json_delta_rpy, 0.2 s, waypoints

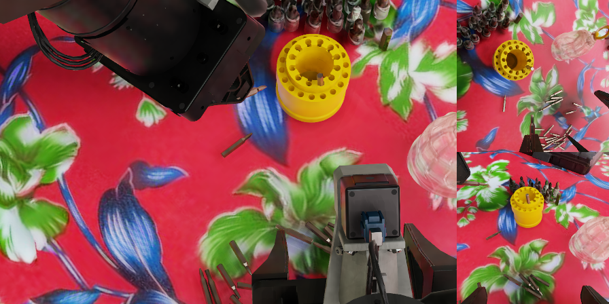R 229 52 66, 48 70 -53, 82 -57 0, 78. L 227 166 115, 39 -32 -87, 14 -91 39, 3. Camera 43 -74 833, 20 27 -94, 80 -60 0

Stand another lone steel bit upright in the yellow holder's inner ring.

{"right": {"position": {"x": 0.0, "y": -0.1, "z": 0.0}, "rotation": {"roll": -0.1, "pitch": 0.0, "yaw": 0.0}, "grip": 0.84}, "left": {"position": {"x": 12.5, "y": -7.7, "z": 9.2}, "rotation": {"roll": -7.7, "pitch": 10.2, "yaw": 8.4}, "grip": 0.00}}
